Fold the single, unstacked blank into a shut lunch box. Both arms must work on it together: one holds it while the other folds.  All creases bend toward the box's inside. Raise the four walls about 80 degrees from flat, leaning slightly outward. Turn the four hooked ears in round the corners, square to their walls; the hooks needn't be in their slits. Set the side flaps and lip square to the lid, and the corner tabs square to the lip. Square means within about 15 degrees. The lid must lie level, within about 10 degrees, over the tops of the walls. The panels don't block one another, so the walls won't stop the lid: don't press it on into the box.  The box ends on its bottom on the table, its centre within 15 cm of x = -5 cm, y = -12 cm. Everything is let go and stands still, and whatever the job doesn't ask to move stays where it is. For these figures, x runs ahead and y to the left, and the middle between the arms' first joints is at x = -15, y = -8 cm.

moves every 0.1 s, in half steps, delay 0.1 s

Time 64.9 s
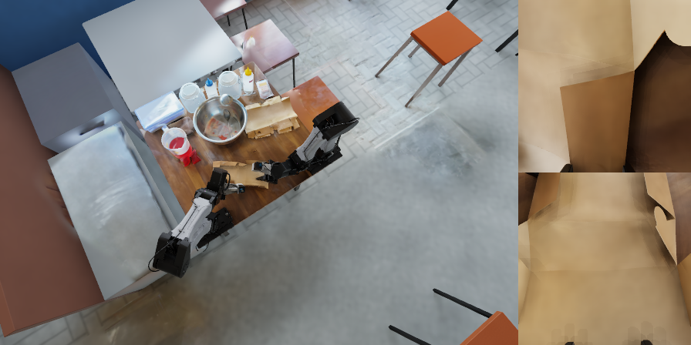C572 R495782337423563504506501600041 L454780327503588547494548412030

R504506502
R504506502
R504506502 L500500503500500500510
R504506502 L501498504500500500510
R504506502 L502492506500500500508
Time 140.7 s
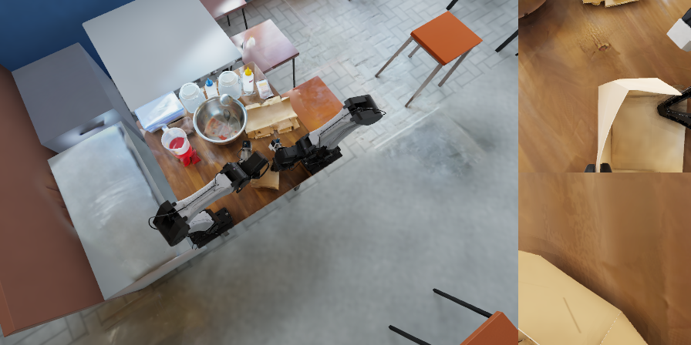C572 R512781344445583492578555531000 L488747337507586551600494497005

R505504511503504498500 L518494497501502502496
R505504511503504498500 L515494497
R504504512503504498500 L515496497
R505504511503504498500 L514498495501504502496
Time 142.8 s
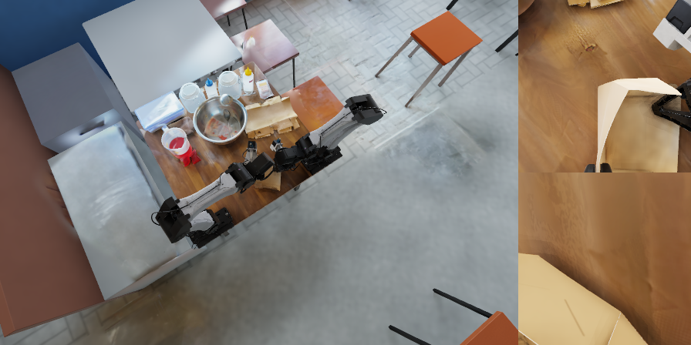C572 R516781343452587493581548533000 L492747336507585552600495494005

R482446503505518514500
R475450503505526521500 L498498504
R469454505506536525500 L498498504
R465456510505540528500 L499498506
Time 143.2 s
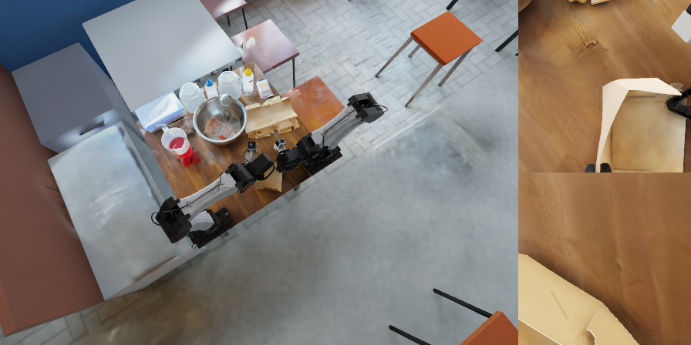C572 R519780343454589498584544531000 L492747336507586551600496494005

R461456508502534528500 L500498503
R459456507498526526500 L500498503
R458456503497518524500
R459456497497512524500 L500498503
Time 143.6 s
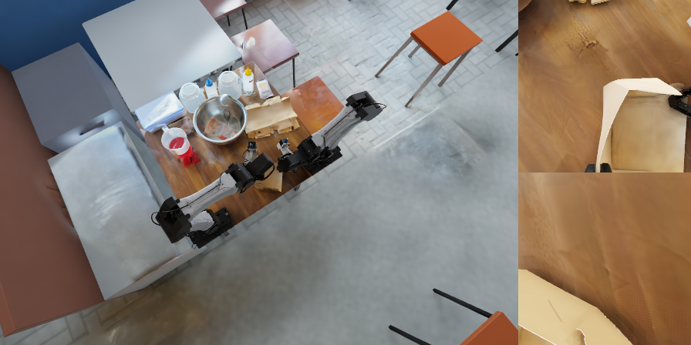C572 R520779345452588506586545523000 L492747336507586551600496494005

R458456495497508524500
R458458493496506522500
R461460490495504521500
R469468490495502518500
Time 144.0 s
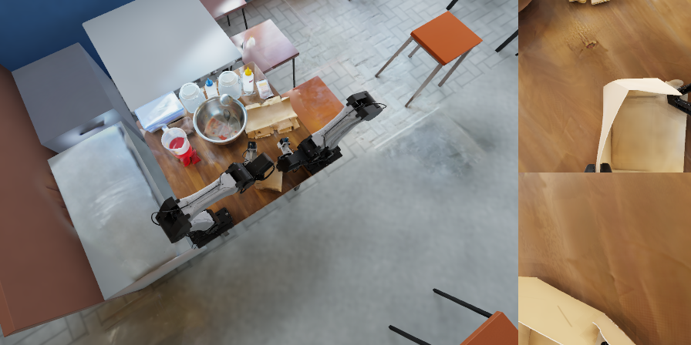C572 R517777346449585509585549520000 L492747336507586551600495494005

R480480492496502512500
R490492497
R498498497
hold
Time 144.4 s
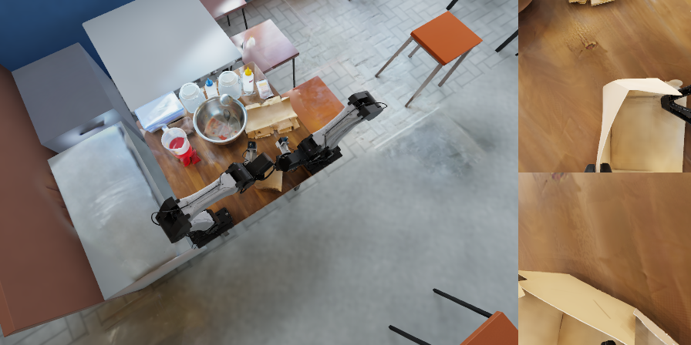C572 R515774345444583509582553518000 L492747336507585552600495494005

hold
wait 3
R501490494
R500478490
R499466496 L496498501
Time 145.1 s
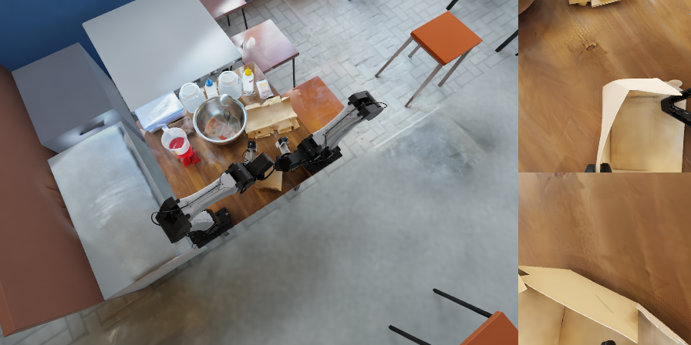C572 R514773344444582508582554519000 L492747336507585552600495494005

R503460505 L491496501
R514472524501498494500 L478496500
R525482539503494490500 L467496501
R518510561502488489500 L455498502
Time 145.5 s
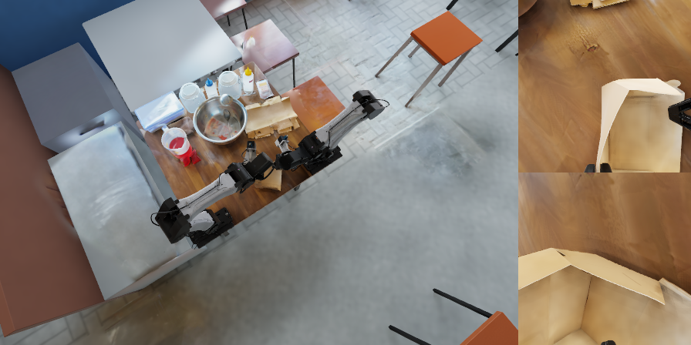C572 R513766344441581506580557517000 L491746336507585553600495495005

R511530568502482486500 L456502499
R511542551502480486500 L469504497496506501496
R504554524501472487500 L475506496494506502496
R492550503497470492500 L479508495494508502496
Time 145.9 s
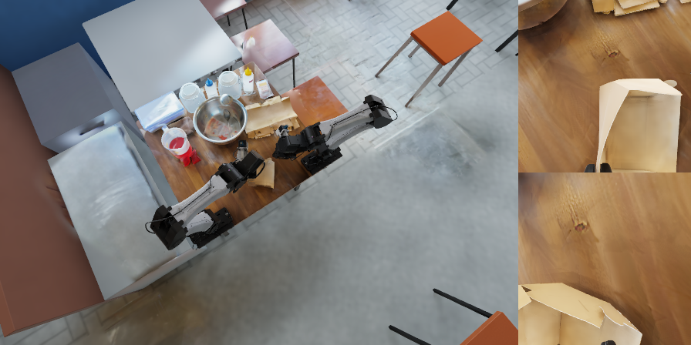C572 R514767356444582508582555516000 L484745338506584554600495498005

R486548505495474493500 L478510493494508502496
R487538499495478496500 L483508493496508501496
R487532492494478499500 L491504494496508501496
R486526490496480501500 L497506495496506501496
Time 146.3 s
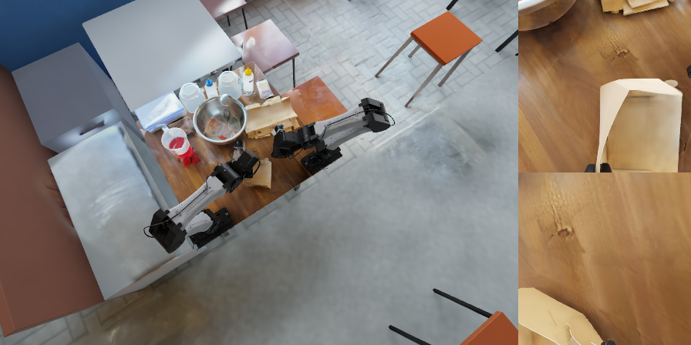C572 R512773358447584503583552522000 L480746338505584553600495497005

R490528492494482499500 L497506495496506501496
R493528493496486498500 L497506495494506499496
R495526493496488498500 L497506495496504498496
R497526492496488498500 L498506494496504498496
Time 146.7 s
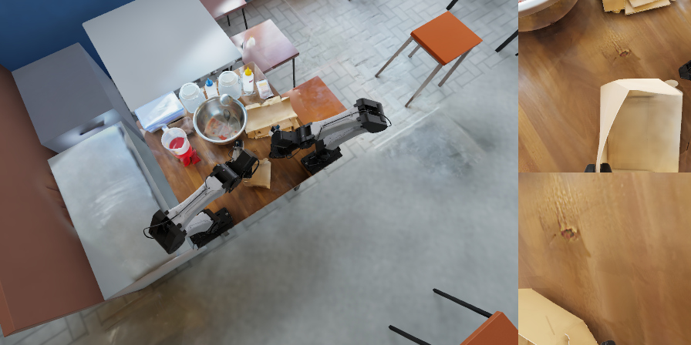C572 R510775358446584500581552526000 L480746338505585553600496497005

R498528494496490498500 L501506494496506498496
R501524494496490498500 L502504496497506500496
R503520493496492498500 L502504496497506500496
R504514495496492498500 L504502495
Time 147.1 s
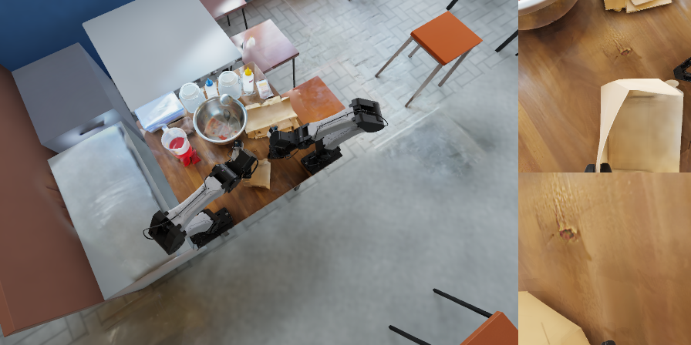C572 R508777358446584498581552527000 L479746338506585553600496496005

R507516495496494498500 L502502496
R509516496495494496500
R511516495497494495500
R509514496498496497500
